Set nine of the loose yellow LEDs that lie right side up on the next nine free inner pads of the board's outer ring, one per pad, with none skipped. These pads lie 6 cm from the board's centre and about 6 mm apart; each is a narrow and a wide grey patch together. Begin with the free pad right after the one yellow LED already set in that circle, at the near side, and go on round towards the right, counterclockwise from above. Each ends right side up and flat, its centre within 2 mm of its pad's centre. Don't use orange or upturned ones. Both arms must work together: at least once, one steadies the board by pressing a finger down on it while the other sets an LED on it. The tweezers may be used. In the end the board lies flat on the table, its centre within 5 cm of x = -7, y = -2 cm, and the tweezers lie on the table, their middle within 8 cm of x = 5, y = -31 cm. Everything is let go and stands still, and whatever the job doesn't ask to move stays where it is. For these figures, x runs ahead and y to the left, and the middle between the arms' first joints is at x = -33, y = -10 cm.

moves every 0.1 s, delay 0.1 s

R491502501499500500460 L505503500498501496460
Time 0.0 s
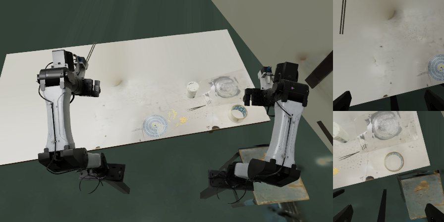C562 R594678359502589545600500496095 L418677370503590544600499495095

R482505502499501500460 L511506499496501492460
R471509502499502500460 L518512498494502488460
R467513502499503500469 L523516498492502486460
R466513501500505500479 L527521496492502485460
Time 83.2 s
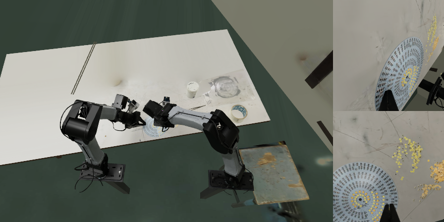C562 R500742363505592538599501483003 L473750365572569506569428501000

R505495485499531499500
R505495485499531499500
R506495486498531499500
R507495486498531499500
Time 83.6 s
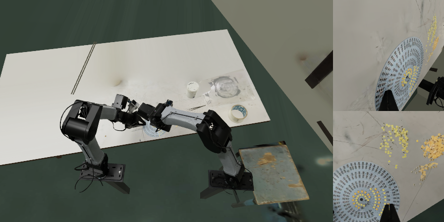C562 R499742360515593533590501456003 L473750365572569506569428501000

R506500487499523498500
R504505486499514498500
R502507486499507498500
R501504489499504499500
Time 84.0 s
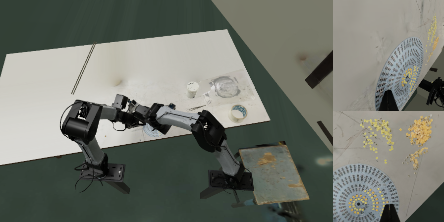C562 R499745357522593530580501440003 L473750365572569506569428501000

R502504491
R503506493
R502508493
R501509493
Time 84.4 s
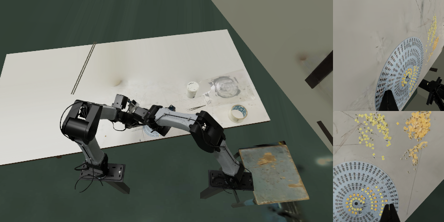C562 R499746356522593529579501438003 L473750365572569506569428501000

R501508493
R502507494
R502504495
R502502495
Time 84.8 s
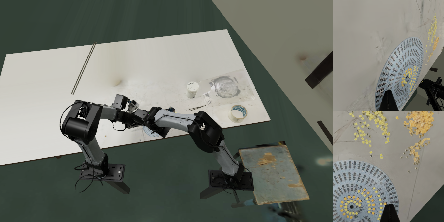C562 R499749356522593529579500438003 L473750365572569506569428501000

R502501495
R502500495
R502500495
R503500495
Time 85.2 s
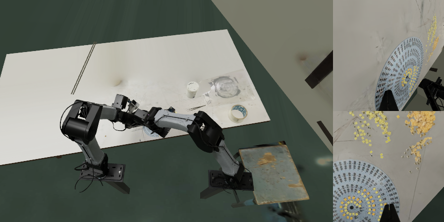C562 R498749356522593529579501438003 L473750365572569506569428501000

R503500495
R502499496
R501498497
R501498498
R501498498
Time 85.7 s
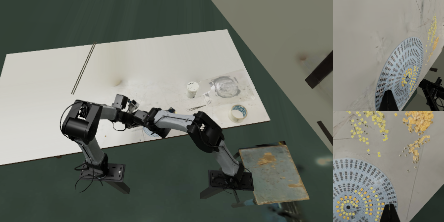C562 R499750355523593529579499439003 L473750365572569506569428501000

R501498499
hold
R500498500
R500498500
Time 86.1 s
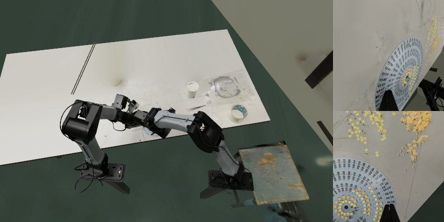C562 R499750354524593528579499439003 L473750365572569506569428501000

R499498501
R499498501
R499498501
R499498501
R499498501
R499499500
R498500499
R498501499
R498503499
R498503500
R499504500
R499505500
R499505500
R498505500
R498505500
R498505500
R499504500
R499504500
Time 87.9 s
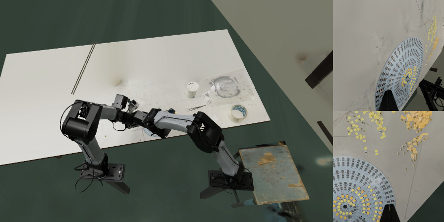C562 R499750354523593528579499438003 L473750365572569506569428501000

R499503500
R500502500
R501502500
R501502500
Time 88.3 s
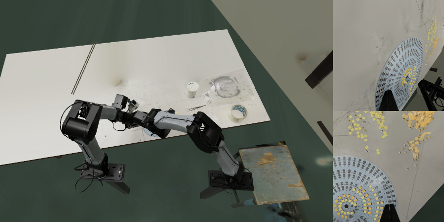C562 R498750354523593529579500438003 L473750365572569506569428501000

R501502500
R501502500
R501502500
R501502500
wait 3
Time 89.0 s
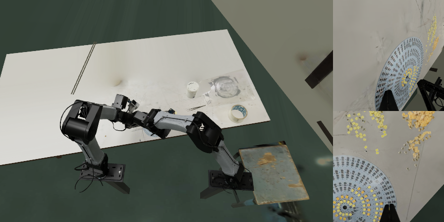C562 R499751354523593528579499438003 L473750365572569506569428501000

hold
R500499500500500500523
R500498500500500500522
R497485502502500503514
R494472504504500507500
R493464505505500509500
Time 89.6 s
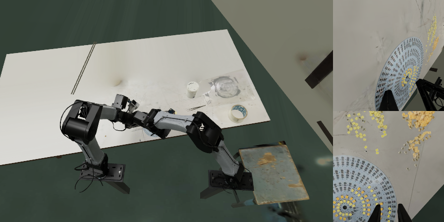C562 R499751354523593529579500438024 L473750365572569506569428501000

R491457505506500510500
R495462512505498507500
R500472519502496503500
R505479528501495500500
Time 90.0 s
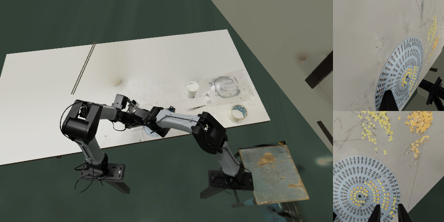C562 R497744356517593532580506440024 L473750365572569506569428501000

R509483536500494498500
R512490538499493497500
R512497537498492495500
R510501531497491494500
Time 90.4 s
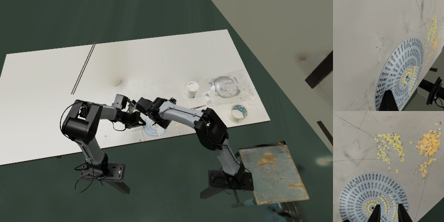C562 R500741367517593532582505442024 L473750365572569506569428501000

R507501528498490495500
R504498519499492496500
R506500512500494498500
R506502509500496499500
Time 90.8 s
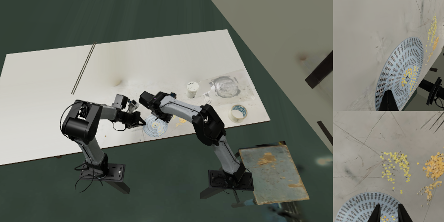C562 R502743373520593530585499448024 L473750365572569506569428501000

R507504508
R507504508
R505504507
R502503506
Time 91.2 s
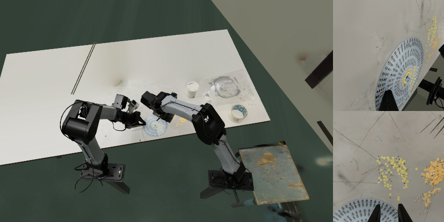C562 R504746373521593529586497449024 L473750365572569506569428501000

R502503506503500502500
R502502506503500502500
R501500507503500502500
R500497508503500503500
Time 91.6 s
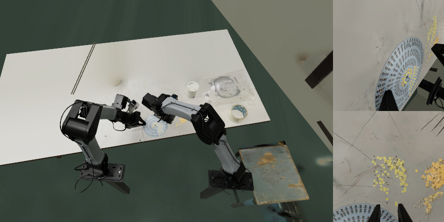C562 R505749373521593529586496450024 L473750365572569506569428501000

R499495508503500503500
R500495507503500502500
R499493506502500502500
R500493506
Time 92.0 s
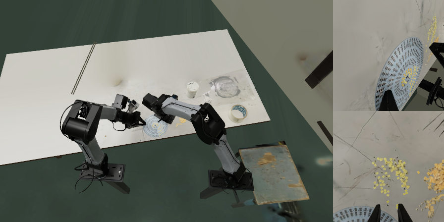C562 R505750373520593529586497449024 L473750365572569506569428501000

R500493506
R500493506
R499493505
R498493504
R498493503
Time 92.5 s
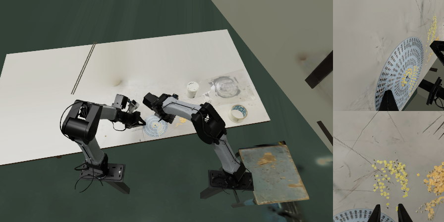C562 R506750374520593529586497449024 L473750365572569506569428501000

R498494502
R498494502
R498494502
R499495501
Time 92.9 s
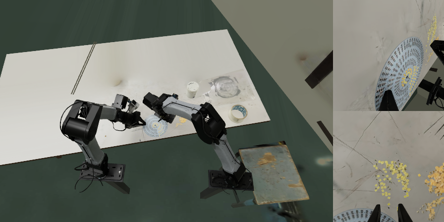C562 R505749374520593530586498450024 L473750365572569506569428501000

R499496501
R499498501
hold
hold
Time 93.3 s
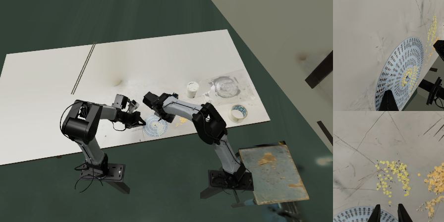C562 R505748375519593531586499450024 L473750365572569506569428501000

hold
R499503501502500501485
R499505502502500502485
R500508501502500502492
R503509499
